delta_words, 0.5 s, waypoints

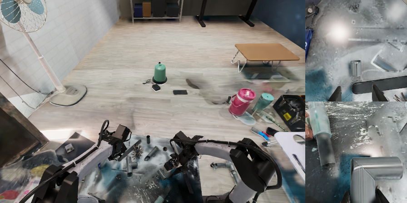R 87 808 239, -59 70 -40, -55 2 84, 29. L -210 784 343, -23 93 30, 79 0 62, 35. Camera 848, 0 73 68, 100 0 0

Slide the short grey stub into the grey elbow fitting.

R close 29 L down 46 near 1 tipaway 0 open 1
